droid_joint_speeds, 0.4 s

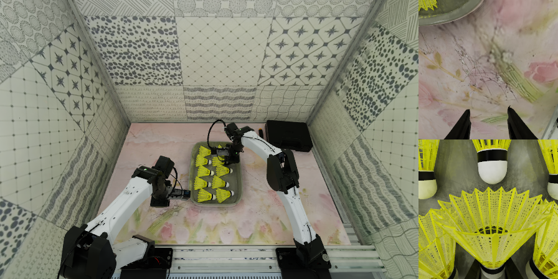R joints 27 143 125 -64 -15 -63, 440 -34 23, -1 29 -96, 100 1 -1, 24. L joints -18 69 51 -65 -3 72, 200 248 108, 11 0 -99, -99 1 -11, 41. Camera -106 62 878, 63 0 -77, 0 -100 0

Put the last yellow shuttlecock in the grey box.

[0.00, 0.00, -0.01, 0.00, -0.01, -0.02, 0.76, 0.00, 0.00, 0.00, 0.00, 0.00, 0.00, 0.55]
